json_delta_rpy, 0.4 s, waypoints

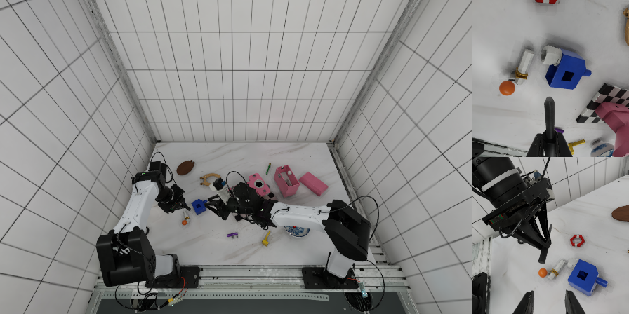R 229 166 186, 25 91 -33, 89 -35 -30, 29. L 246 285 135, 13 -32 -94, 77 -56 30, 11. Camera -119 57 882, 64 1 -76, 0 -100 0

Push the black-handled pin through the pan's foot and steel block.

{"right": {"position": {"x": 5.7, "y": 13.0, "z": -5.3}, "rotation": {"roll": -1.4, "pitch": 3.1, "yaw": -3.8}, "grip": 0.30}, "left": {"position": {"x": 8.4, "y": -26.1, "z": 27.0}, "rotation": {"roll": -2.6, "pitch": -6.1, "yaw": 3.6}, "grip": 0.00}}
